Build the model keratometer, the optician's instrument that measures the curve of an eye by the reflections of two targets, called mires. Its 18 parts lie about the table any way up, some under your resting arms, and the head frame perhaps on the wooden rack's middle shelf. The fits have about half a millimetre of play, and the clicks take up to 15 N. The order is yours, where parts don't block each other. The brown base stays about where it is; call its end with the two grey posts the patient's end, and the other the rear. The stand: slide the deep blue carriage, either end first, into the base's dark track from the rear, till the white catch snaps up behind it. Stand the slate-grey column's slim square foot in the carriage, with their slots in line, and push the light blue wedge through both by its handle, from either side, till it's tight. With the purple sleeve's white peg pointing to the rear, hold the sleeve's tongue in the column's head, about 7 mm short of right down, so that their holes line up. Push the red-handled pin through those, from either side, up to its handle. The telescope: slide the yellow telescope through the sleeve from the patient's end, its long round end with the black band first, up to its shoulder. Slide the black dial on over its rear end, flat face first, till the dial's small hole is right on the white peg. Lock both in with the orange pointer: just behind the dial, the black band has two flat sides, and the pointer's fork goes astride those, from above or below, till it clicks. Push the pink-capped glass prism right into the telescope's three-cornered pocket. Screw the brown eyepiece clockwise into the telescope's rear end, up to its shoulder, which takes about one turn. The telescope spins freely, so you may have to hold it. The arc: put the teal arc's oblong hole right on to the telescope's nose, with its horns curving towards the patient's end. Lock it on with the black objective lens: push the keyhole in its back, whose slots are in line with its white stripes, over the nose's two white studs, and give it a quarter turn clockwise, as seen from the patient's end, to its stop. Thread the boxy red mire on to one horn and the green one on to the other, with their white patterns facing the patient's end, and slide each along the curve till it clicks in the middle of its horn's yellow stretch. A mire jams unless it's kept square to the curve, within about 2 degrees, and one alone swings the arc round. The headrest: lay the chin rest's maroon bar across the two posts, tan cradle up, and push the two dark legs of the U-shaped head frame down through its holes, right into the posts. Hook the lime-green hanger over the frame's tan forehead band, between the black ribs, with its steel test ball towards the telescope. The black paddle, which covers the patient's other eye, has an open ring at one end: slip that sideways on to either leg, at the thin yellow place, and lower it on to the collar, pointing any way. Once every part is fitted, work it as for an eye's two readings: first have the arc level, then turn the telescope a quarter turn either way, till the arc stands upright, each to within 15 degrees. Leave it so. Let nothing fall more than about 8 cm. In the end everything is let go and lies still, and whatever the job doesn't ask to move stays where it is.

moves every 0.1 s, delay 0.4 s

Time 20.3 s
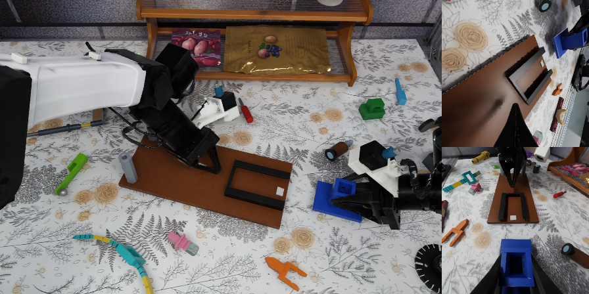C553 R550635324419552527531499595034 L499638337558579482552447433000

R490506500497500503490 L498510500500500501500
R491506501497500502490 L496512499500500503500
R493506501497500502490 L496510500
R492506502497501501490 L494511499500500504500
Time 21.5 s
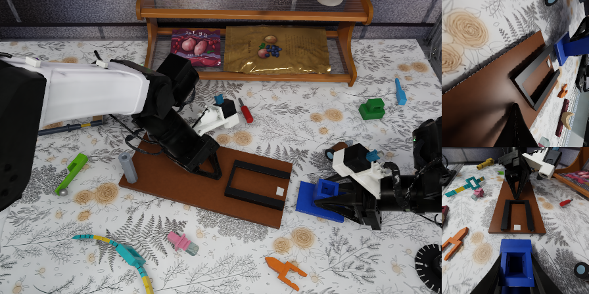C553 R543635324416547526528499596034 L500642337559579481551446433000

R498506504499502498490 L492513498499499506500
R501507504499502497490 L492513498499499505500
R501507503499502497490 L493513499499499505500
R501507503499501497490 L493513499499499505500
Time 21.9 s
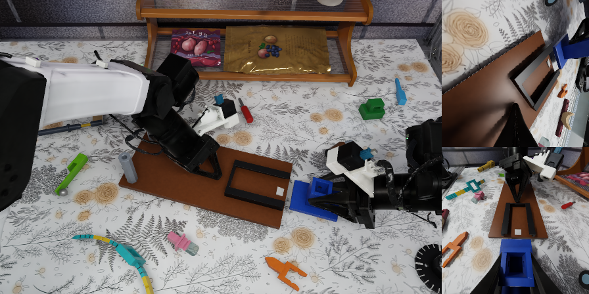C553 R540635325415546525528500596034 L500642337559579481551446433000

R501507503499501497490 L493513499499499506500
R501507503499501497490 L493513499499499506500
R501506502 L493512499500499505500
R501504502 L493513499500499505500
R501501502 L493513499500499505500
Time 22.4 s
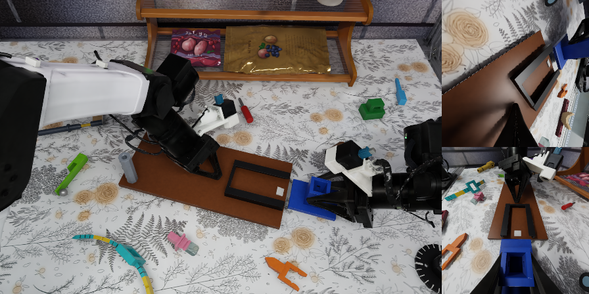C553 R540635325415546525528500596034 L500642337559579481551446433000

L492513498499499506500
L492513498499499506500
L492513498499499506500
L493513499500499506500
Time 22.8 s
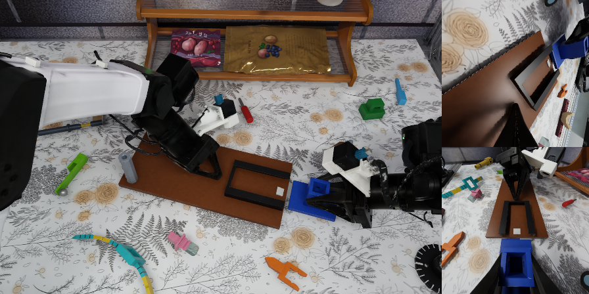C553 R540636326416549526529500596034 L500642337559579481551446433000

L493513499500499506500
L493513499500499506500
L493513499499499506500
L492513498499499506500
L493513499499499506500
L493513499500499506500
L493513499500499506500
L493512499500499506500
R500498500500500502490 L493513499500499506500
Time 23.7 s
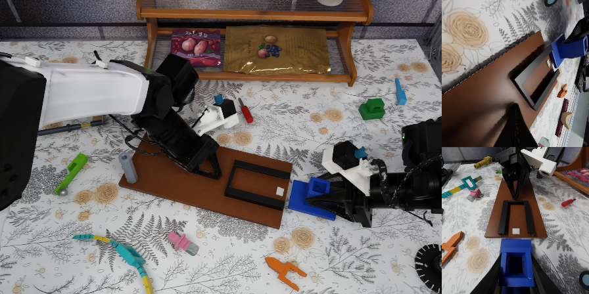C553 R540636326417549526529500596034 L500642337559578481551446433000

R500497502 L493513499500499506500
R499497502 L493513499500499506500
R497496501 L493513499499499506500
R496497500 L492513499499499506500
R496498501 L493513499499499506500
R496498501 L493513499500499506500
